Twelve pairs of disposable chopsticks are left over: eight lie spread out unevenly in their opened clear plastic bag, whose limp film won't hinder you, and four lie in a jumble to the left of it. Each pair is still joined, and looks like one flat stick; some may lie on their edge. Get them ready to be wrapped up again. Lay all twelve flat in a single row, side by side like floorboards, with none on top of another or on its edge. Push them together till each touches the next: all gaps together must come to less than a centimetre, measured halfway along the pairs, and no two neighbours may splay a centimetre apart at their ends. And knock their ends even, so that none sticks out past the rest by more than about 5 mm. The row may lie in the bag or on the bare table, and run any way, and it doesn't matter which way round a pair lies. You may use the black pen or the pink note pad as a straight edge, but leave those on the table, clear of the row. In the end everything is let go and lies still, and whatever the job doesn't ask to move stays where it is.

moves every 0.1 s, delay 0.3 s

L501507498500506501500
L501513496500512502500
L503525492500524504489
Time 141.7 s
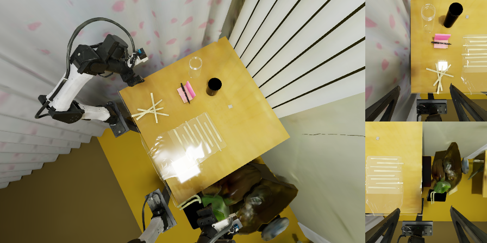C581 R532681184545587522550496414092 L447682340544587523548499412092

L505531489501534504489
L506537486502542505486
L507539484503547504491
L507541484504550504486
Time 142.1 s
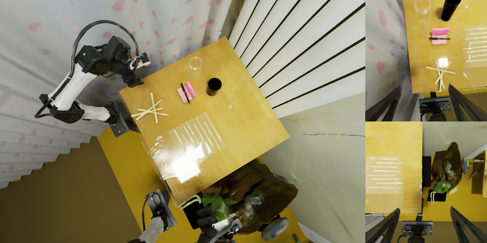C581 R532681184545587522550496414092 L446689339542589516537500407085

L508543485505551504490
L508543485506552503487
L507543485506552502491
L507543483507553501487
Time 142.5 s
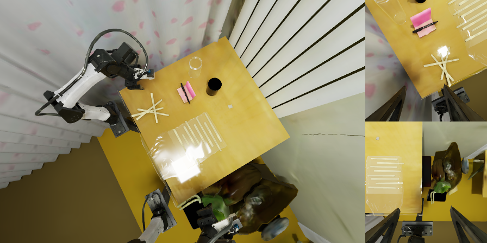C581 R532681184545587522550496414092 L447703335538593500495502400066

L508544483507553501491
L507544482507553500487
L506545483507553500491
L504542484507550499488
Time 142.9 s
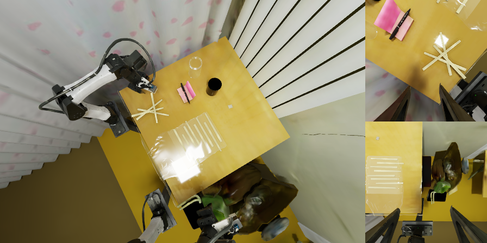C581 R532681184545587522550496414092 L448718332530595488449506414049

L503540486507547499492
L502539489504538501493
L501540491501530504500
L500533493498519505500
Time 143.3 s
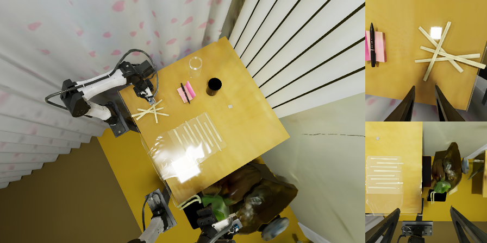C581 R532681184545587522550496414092 L450733327521596482414510450033

L499526495497512505500
L500513496498507502500
L501507496499505501500
L501502497499503500500
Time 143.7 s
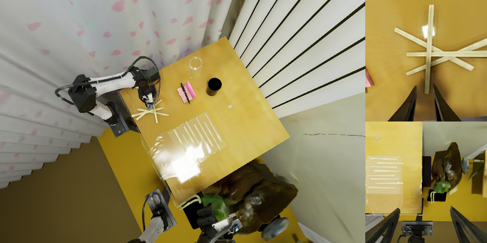C581 R532681184545587522550496414092 L450745326511597478404505474028

L501502497
L501502497
L501502497
L501501497
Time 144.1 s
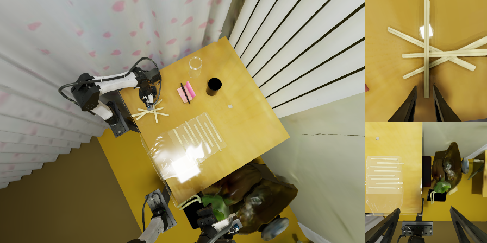C581 R532681184545587522550496414092 L450747325509597477403504477028

L501501497
L501500498
hold
hold
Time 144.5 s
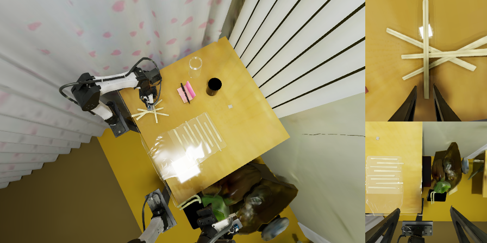C581 R532681184545587522550496414092 L450748325509597476402503478028

hold
L500502499
L500505499499499501500
L499510499498499503500
L499513499497499504500
L499514499497499504500
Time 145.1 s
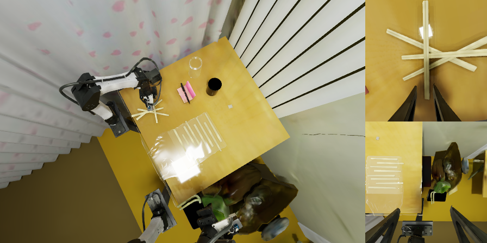C581 R532681184545587522550496414092 L450748325509597476402504479028

L500514500498499503500
L500511500498499503500
L499509499498499503500
L500505500
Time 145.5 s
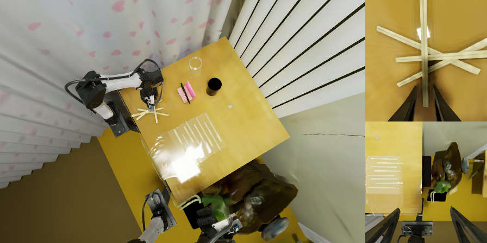C581 R532681184545587522550496414092 L450752325505596473402499479028

L501502500
L501502501500499500495
L501502501500499500495
L500502500500499501490
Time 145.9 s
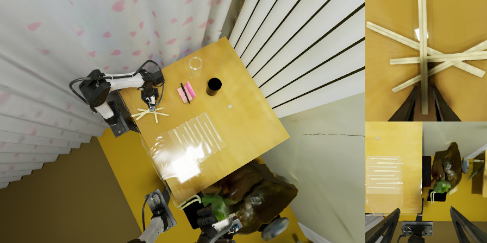C581 R532681184545587522550496414092 L449755324502596472402496479028

L499501500500499501490
L499497500501499501490
L498493501501499500493
L499481500503498497494
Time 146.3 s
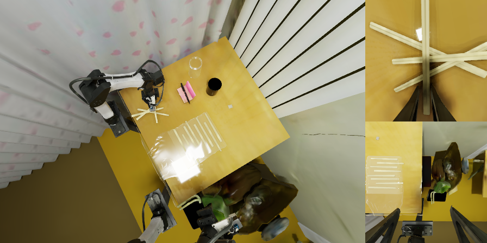C581 R532681184545587522550496414092 L450755325504596472402498479018

L500469500505498495495
L513465481505495493495
L525469463504493493495
L534481446501489496505
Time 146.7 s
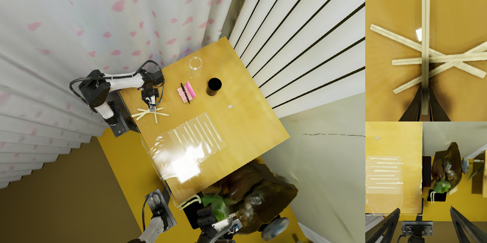C581 R532681184545587522550496414092 L450754324504596472402498479011

L536489439499485498500
L537492437497482500500
L537492437496480500500
L542492439496479500500
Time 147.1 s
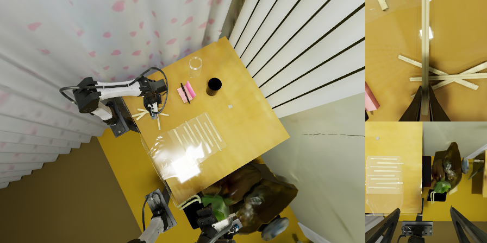C581 R532681184545587522550496414092 L458747310509596475402504480011

L545491439496479499500
L544491444497480499500
L540491449497481499500
L536494460499483499500
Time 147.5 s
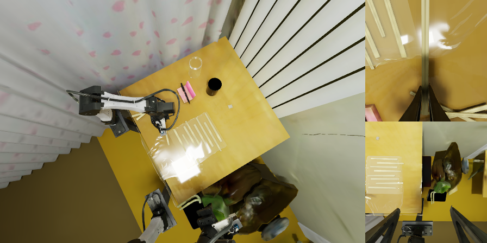C581 R532681184545587522550496414092 L467747290511596474404503472011

L532496468499484499500
L524501483500488500500
L517504494501491500500
L513501501502493499500
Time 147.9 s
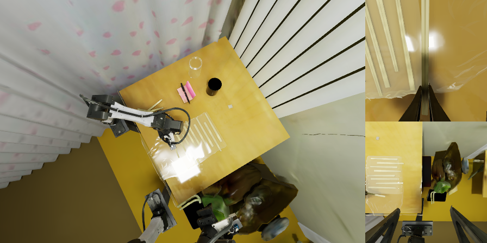C581 R532681184545587522550496414092 L479748268513595472408501460011

L512495502502495497500
L513491501501497496500
L513490501501497496500
L513490501501498496500
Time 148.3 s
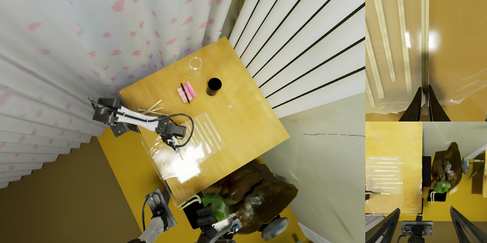C581 R532681184545587522550496414092 L481752265511596473411497454011

L513491501501498496500
L509493501501498497500
L504497501
L502498501
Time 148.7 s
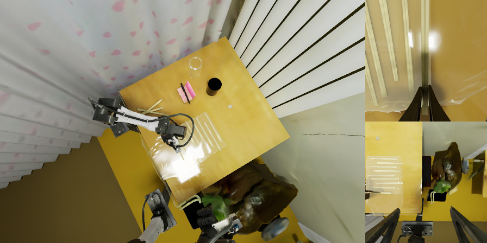C581 R532681184545587522550496414092 L482750265513596474412499453011

L502498500
L502498499
L501499499
hold
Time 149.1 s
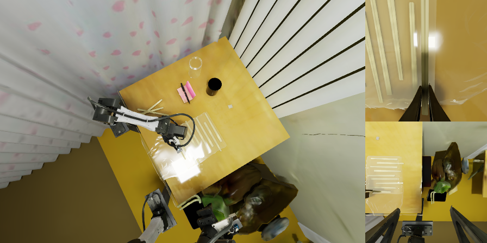C581 R532681184545587522550496414092 L484750265515596475413501451011

hold
L500504500
L501509501500500501500
L499514501501500502500
L497518501501500504500
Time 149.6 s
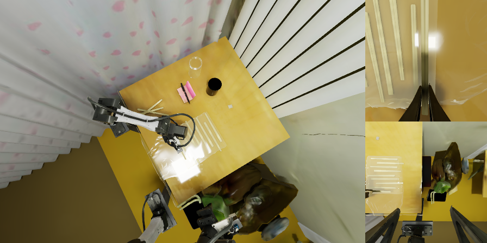C581 R532681184545587522550496414092 L484749265515596475413501451011

L497516502501500504500
L497514501501500503500
L498509501500500502514
L498505501500500501511
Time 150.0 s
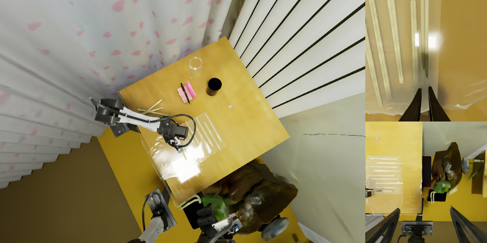C581 R532681184545587522550496414092 L485752265514596475413500451011

L497502501500500501507
L497499501
L497492501500500499500
L498485501499500498500
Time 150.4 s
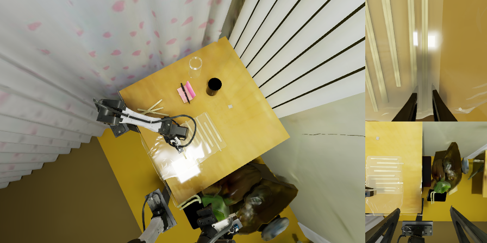C581 R532681184545587522550496414092 L485754265513596476413500451022

L493474504499497498500
L488464507498494498500
L471466519496481496500
L452477532494469495500
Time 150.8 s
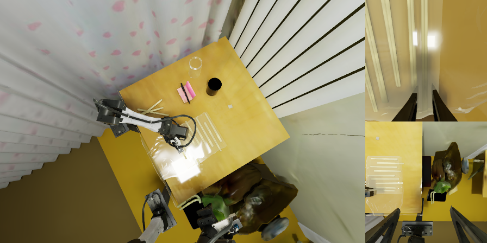C581 R532681184545587522550496414092 L484754265512596476413499451022

L433492542494459497500
L429499547494454498500
L429502547494451498500
L430503547494450497500
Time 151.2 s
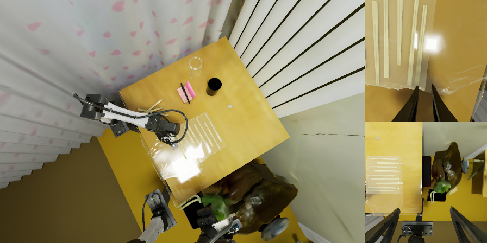C581 R532681184545587522550496414092 L474745270523594475423502437022

L431504548495450496500
L430506548496450495500
L435508545497453496500
L441509542498456495500
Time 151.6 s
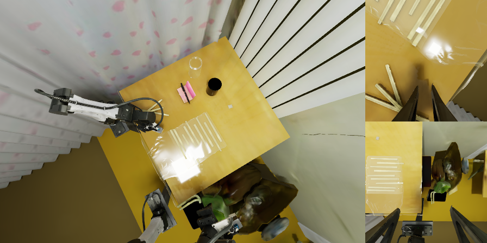C581 R532681184545587522550496414092 L451743284538591483460500408022

L454515535499464500500
L463521528499471505500
L477524516499483510500
L485524508499491511500
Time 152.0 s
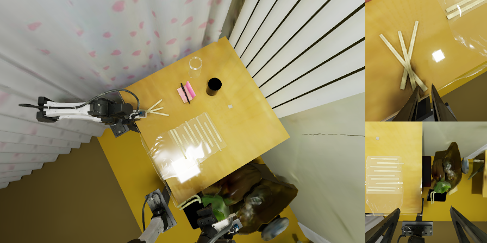C581 R532681184545587522550496414092 L431742298549587500506497400022

L490520503499496509500
L492516503500497506500
L493511503501498504500
L493510503501498503500
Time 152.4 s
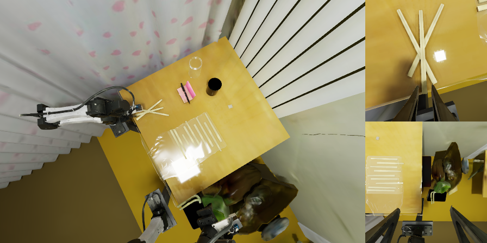C581 R532681184545587522550496414092 L425746303543590507524496403022

L493510503501498503500
L493510502500498503500
L495508502
L497504501
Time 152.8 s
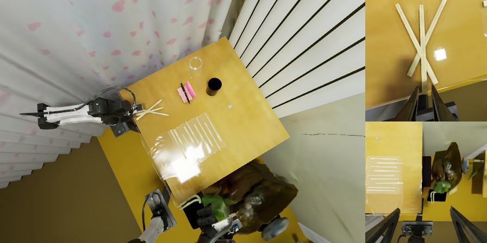C581 R532681184545587522550496414092 L425747303541591507525496403022

L499502501
hold
hold
hold
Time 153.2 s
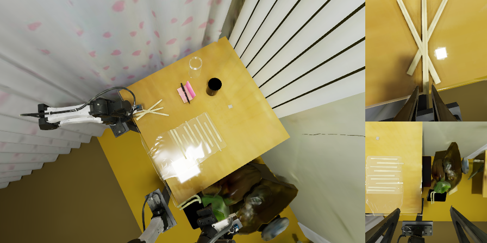C581 R532681184545587522550496414092 L423749303539592508526497404022

hold
L500501500500499501500
L499503501500498503500
L499507500499498506500
L498511500498499509500
L498512500498499509500
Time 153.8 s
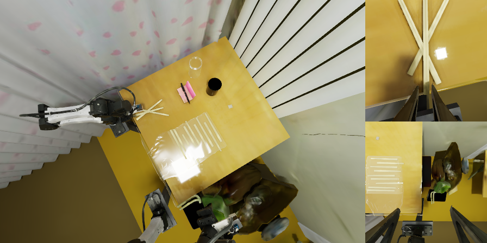C581 R532681184545587522550496414092 L423750304539592508527497404022

L498512499498500509500
L498510499498500507500
L498508499499500506500
L498505499499500504500
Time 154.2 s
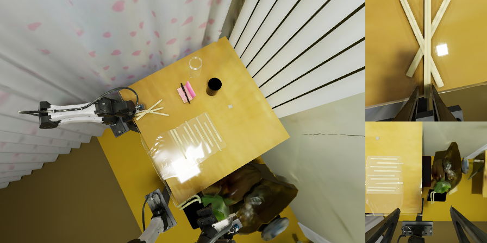C581 R532681184545587522550496414092 L423753304531595507529498404022

L499503499499500503500
L499502499499500502495
L500501499500500501495
L500500499500500501490
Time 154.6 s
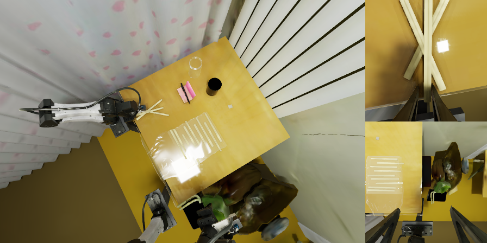C581 R532681184545587522550496414092 L423755304525597506529499404022

L500500499500500501491
L500496499500500498493
L501492498500500495494
L502479497501501490495
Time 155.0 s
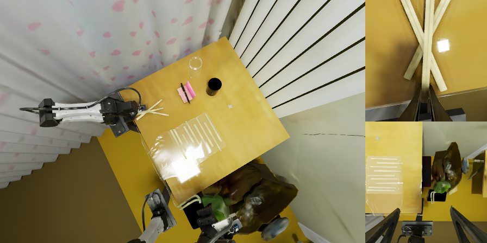C581 R532681184545587522550496414092 L423755304524597507529500404013

L504468497501502487495
L526468485501516489505
L548470473501529491500
L559480463501539497500
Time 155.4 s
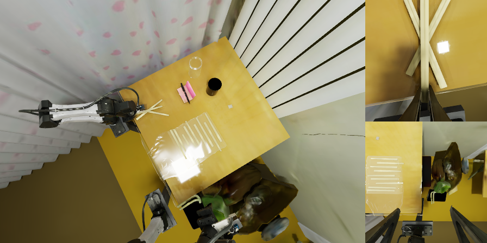C581 R532681184545587522550496414092 L421753304528596508530499404012

L559488459501543501500
L561491456502546502500
L562491454502548501500
L563489453502550499500
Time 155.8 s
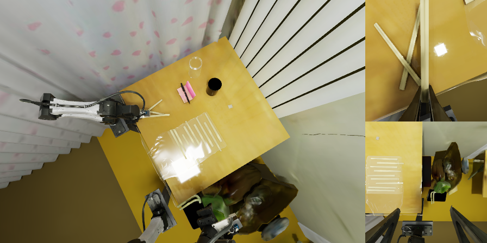C581 R532681184545587522550496414092 L435747296536593501502500400012

L565489453501551498500
L561490455501549497500
L557491457501547497500
L546493462500542497500
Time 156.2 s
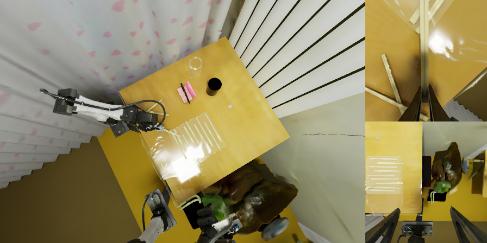C581 R532681184545587522550496414092 L454748284526596489457501410012

L539496466500537498500
L524502475499526500500
L514507481499517501500
L506504487498510501500
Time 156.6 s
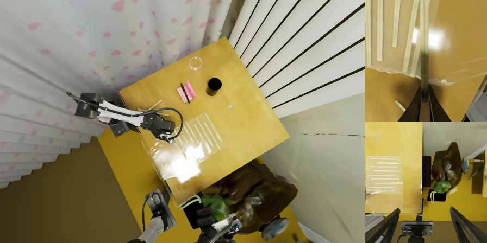C581 R532681184545587522550496414092 L472747273519596482424503435012

L504498489498507500500
L505494490498505499500
L505493490497504499500
L505493490497504499500
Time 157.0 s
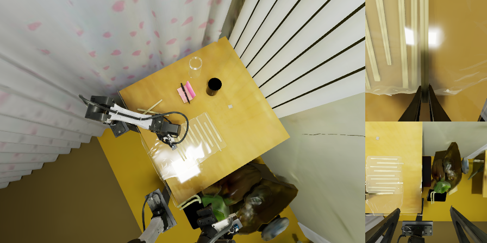C581 R532681184545587522550496414092 L475751270514597481415502447012

L504494490497504499500
L504495491498503499500
L501498494
L500499497
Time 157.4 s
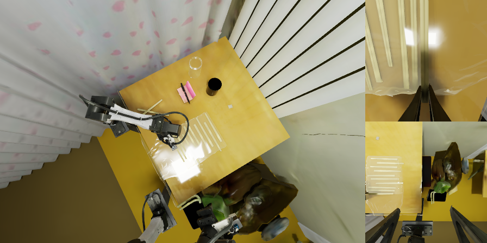C581 R532681184545587522550496414092 L476750270514597480414502449012

L500500500
hold
hold
L501504501
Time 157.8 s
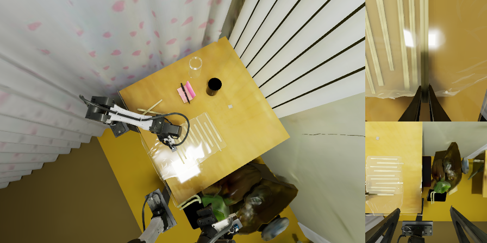C581 R532681184545587522550496414092 L477749268514596478413502451012

L502508501501500501500
L502513501501500502500
L502514501501500502500
L503511501
L503508501501500500500
L503505501501500500514
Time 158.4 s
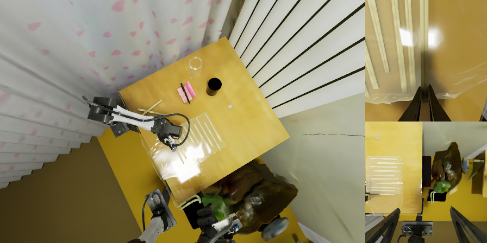C581 R532681184545587522550496414092 L476752268511597479413499451012

L502503501501499499511
L503498501500499498506
L503495501
L502488501500499496500
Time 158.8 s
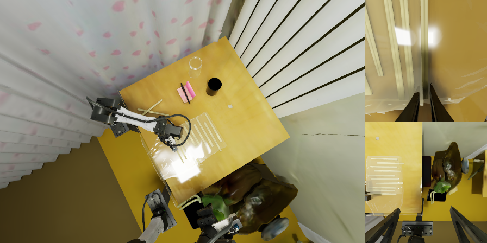C581 R532681184545587522550496414092 L476755268509597479413498451020

L503481501500499495500
L501470504499496495500
L500460507499493496500
L497464518498481495500
L493475529497469494500
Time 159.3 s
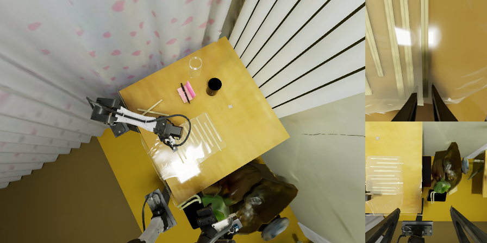C581 R532681184545587522550496414092 L476754268509597479413498451023

L483487540497459496500
L475497545497454499500
L474500546497451499500
L474500547497450499500
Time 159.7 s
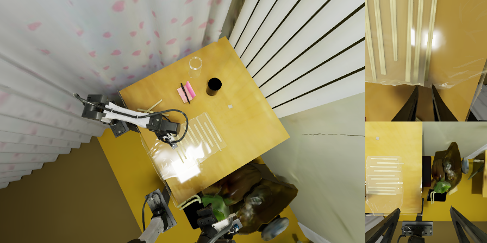C581 R532681184545587522550496414092 L474745272517596478421500438023

L474500547498449498500
L475500547498449498500
L474501547499449497500
L474502548499449497500
